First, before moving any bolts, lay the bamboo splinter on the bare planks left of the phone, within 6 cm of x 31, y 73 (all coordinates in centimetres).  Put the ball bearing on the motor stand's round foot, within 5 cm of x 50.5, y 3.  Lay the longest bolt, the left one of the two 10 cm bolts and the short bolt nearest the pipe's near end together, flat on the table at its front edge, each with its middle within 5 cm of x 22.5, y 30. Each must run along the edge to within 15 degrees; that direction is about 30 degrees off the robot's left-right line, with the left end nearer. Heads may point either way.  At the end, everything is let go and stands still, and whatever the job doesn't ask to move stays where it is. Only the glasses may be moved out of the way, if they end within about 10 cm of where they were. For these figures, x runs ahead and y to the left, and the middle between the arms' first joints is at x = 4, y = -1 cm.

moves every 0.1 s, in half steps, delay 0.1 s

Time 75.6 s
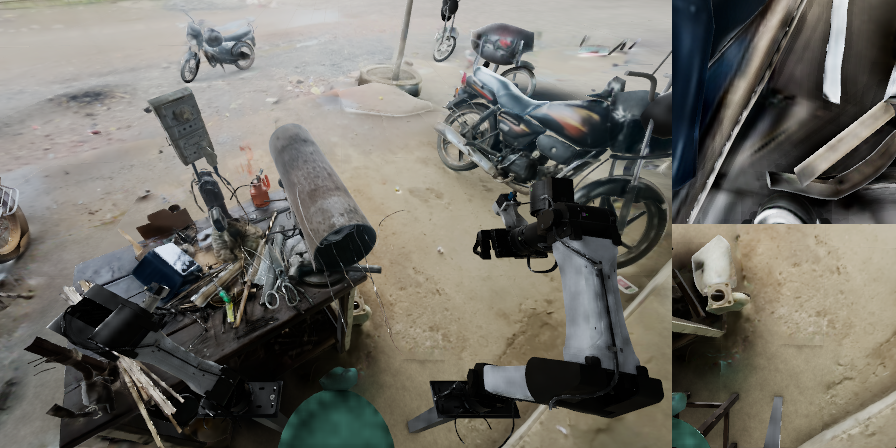C549 R595640350497590544600502503095 L361712340529576558591497459029

L490396498
L482388504505500510500
L481394506508500514500
L488426504507500511500
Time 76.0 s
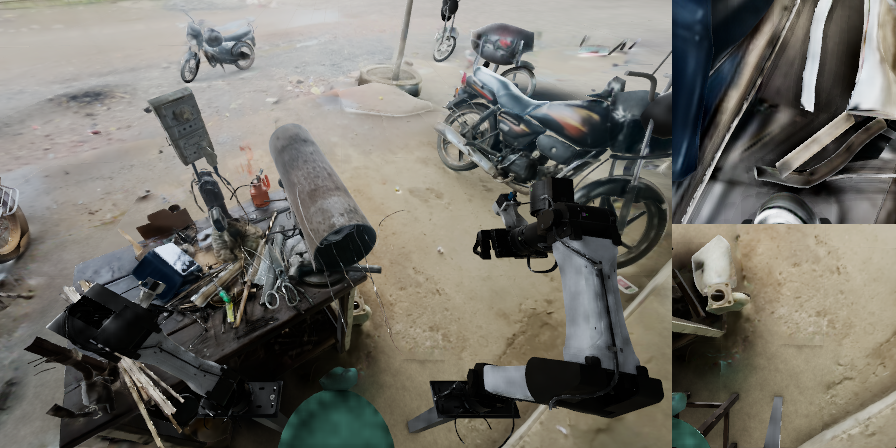C549 R595640350497590544600502503095 L361702339530577556591495459029

L490450505505500508500
L485460505507500509500
L483462506508500512500
L480462507508500512500
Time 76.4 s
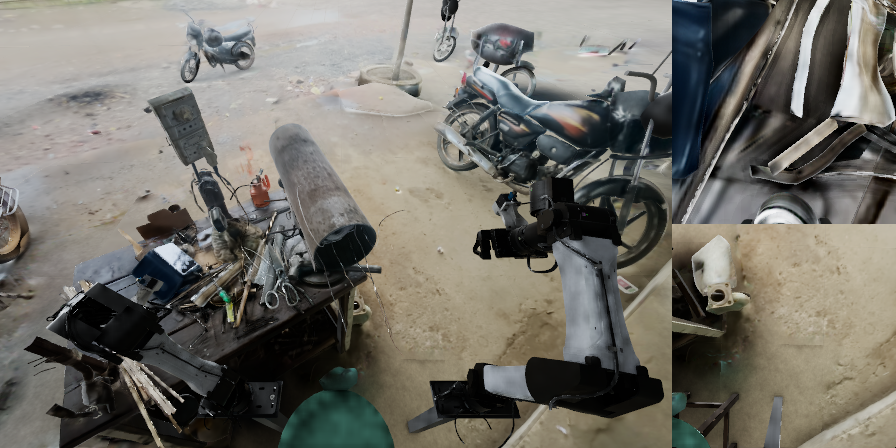C549 R595640350497590544600502503095 L362700339531577555591493459029

L479462509508500512500
L480464507508500512500
L485470507507500509500
L492484503505500504500
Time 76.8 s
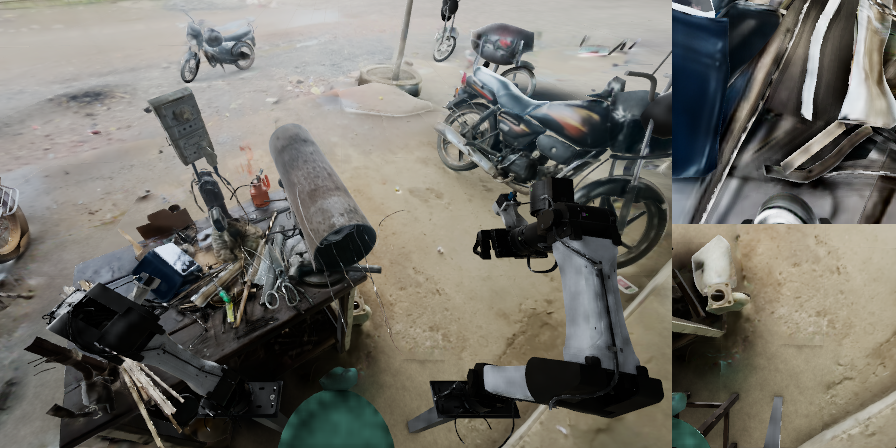C549 R595640350497590544600502503095 L360696340527578557591499459029

L497496501
hold
hold
hold
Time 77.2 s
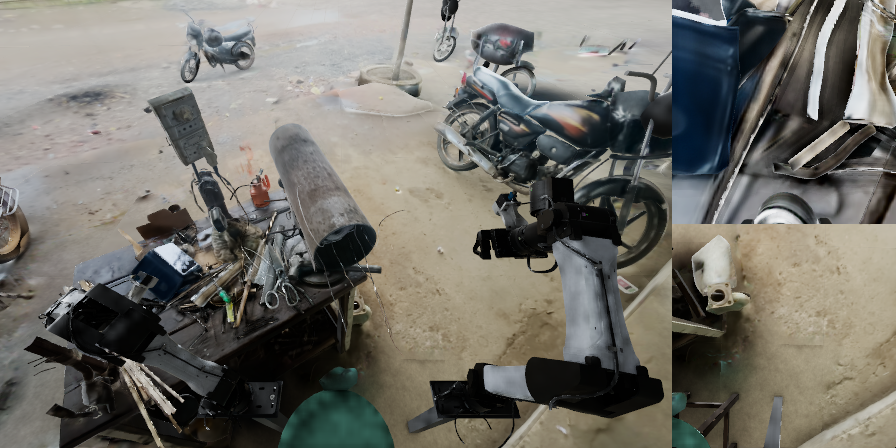C549 R595640350497590544600502503095 L359695340526577558591500459029

hold
hold
hold
hold
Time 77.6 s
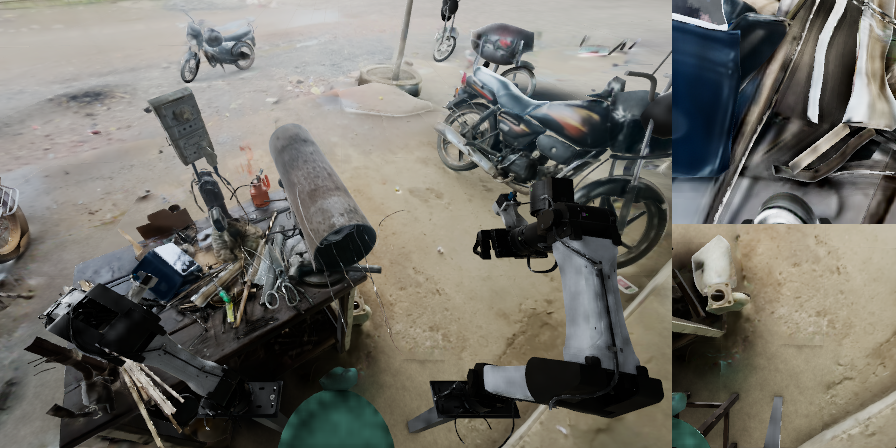C549 R595640350497590544600502503095 L360695340527577558591500459029

L514502503
L527500508503500499500
L565494516506500496500
L593486524510500495500
L624476538514500497500
L637470550518500498500
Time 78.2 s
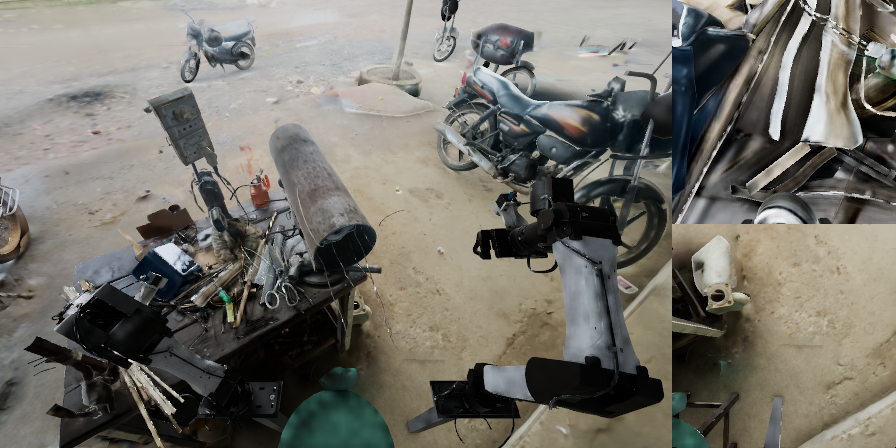C549 R595640350497590544600502503095 L373695341530574560590497457029

L643472552520498497500
L640472555521496495500
L636474553522494493500
L633474555521492491500
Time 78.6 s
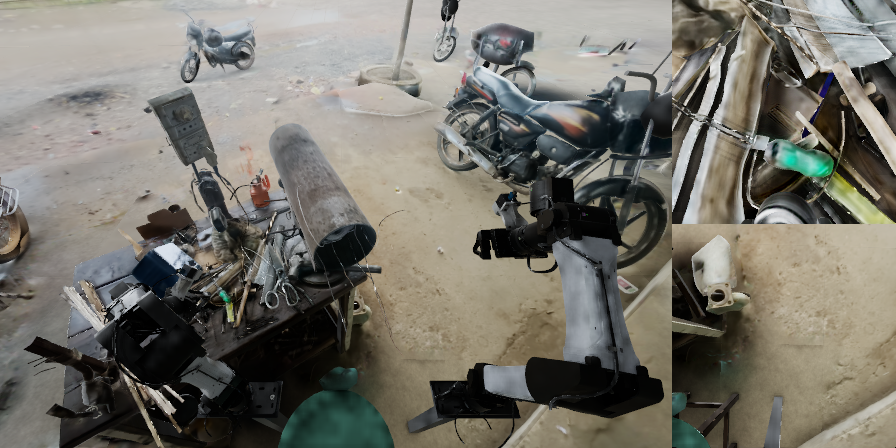C549 R595640350497590544600502503095 L400691347535568564589498454029

L631474554522490491500
L629474555523486490500
L624482551526480488500
L617486548528474489500
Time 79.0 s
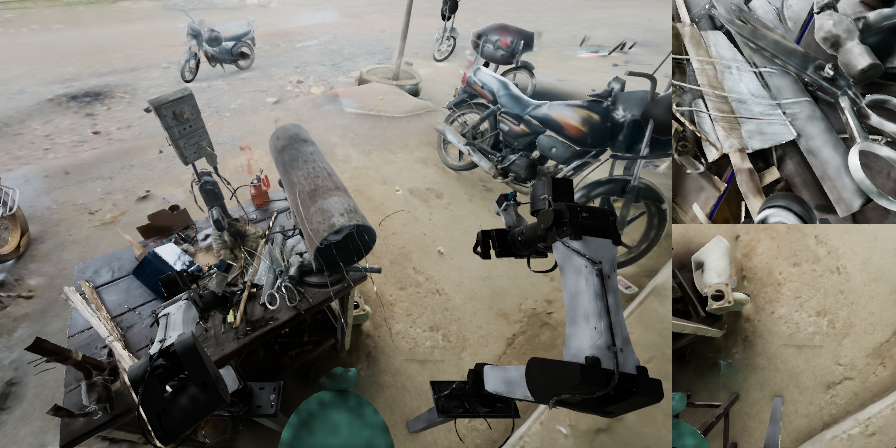C549 R595640350497590544600502503095 L427688351542560568586498449029

L609492545532466489500
L604488548539460487500
L598480552548454486500
L594470557554450482500
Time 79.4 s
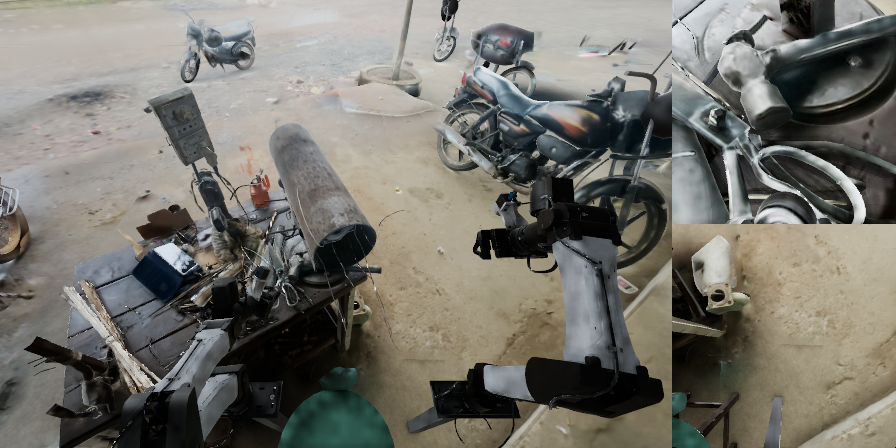C549 R595640350497590544600502503095 L453696350545555571586497448029

L590454566561446480500
L586440573565444475500
L585428581568446472500
L589414587570448469500
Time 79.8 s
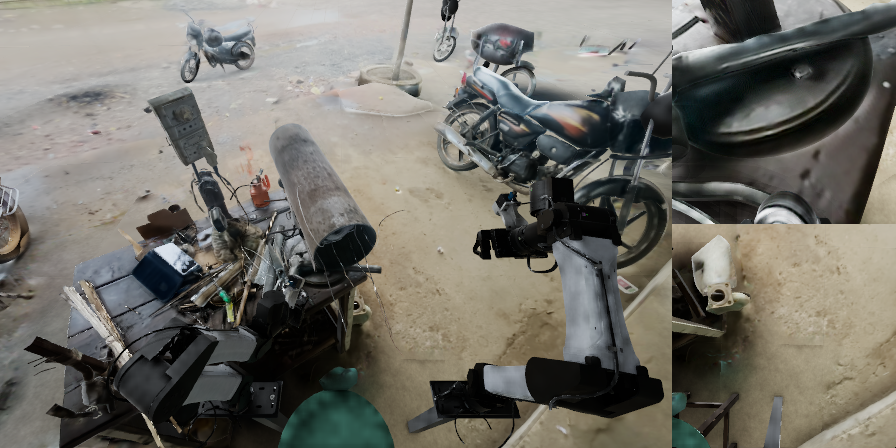C549 R595640350497590544600502503095 L472705352538549578589504454029

L589406598565454465500
L579400602559458462500
L557408594545462466500
L544432581531468473500
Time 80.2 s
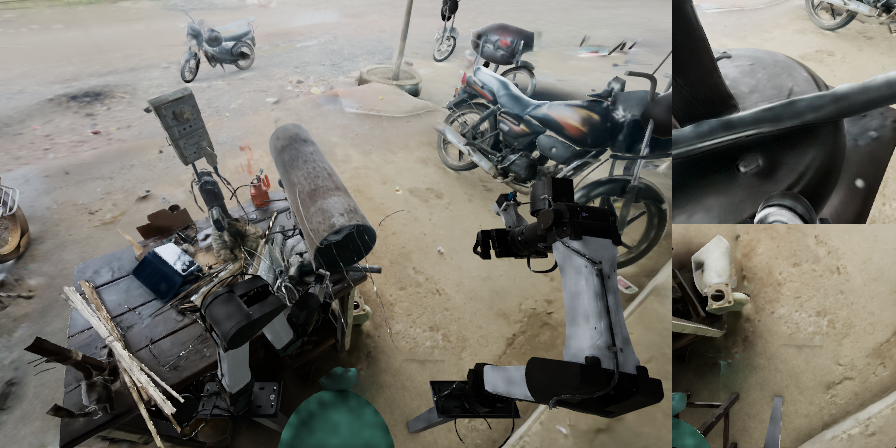C549 R595640350497590544600502503095 L489700366532529590594506465029

L539452568520474482500
L539466562511478487500
L531480559505482493500
L528492557499484497500
